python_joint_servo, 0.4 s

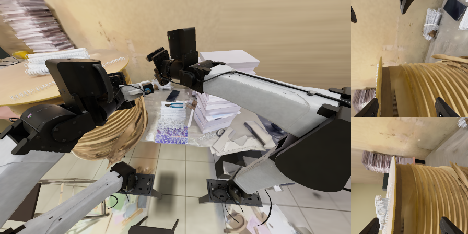R joints 44 90 87 -7 -5 77, 361 129 398, 65 74 -18, 3 -26 -97, 70. L joints -22 39 58 -35 -27 76, 256 212 369, 96 11 -25, -24 -13 -96, 69. Camera -66 -4 566, 66 8 -74, 7 -100 -3
right.servo_j([0.761, 1.579, 1.526, -0.126, -0.082, 1.353])
right.gripper.move(0.070)
left.servo_j([-0.377, 0.686, 1.008, -0.611, -0.472, 1.327])
left.gripper.move(0.069)

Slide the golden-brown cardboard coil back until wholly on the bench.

right.servo_j([0.846, 1.811, 1.673, 0.135, -0.066, 1.558])
right.gripper.move(0.063)
left.servo_j([-0.272, 0.465, 0.952, -0.507, -0.483, 1.555])
left.gripper.move(0.064)
